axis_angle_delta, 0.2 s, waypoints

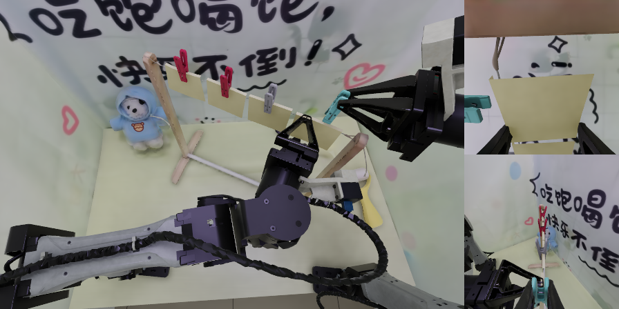R 245 -109 516, 33 92 -22, 94 -35 -2, 15. L 246 -70 420, 94 -34 -4, -5 -2 -100, 67. Camera 46 29 754, 41 4 -91, 9 -100 0

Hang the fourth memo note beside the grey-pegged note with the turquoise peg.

right position: -0.1 0.0 0.0; rotation: 0.76 0.48 -0.43 0.1; gripper: 0.0
left position: 0.0 -0.2 -0.1; rotation: 0.54 0.04 -0.84 0.6; gripper: 5.7
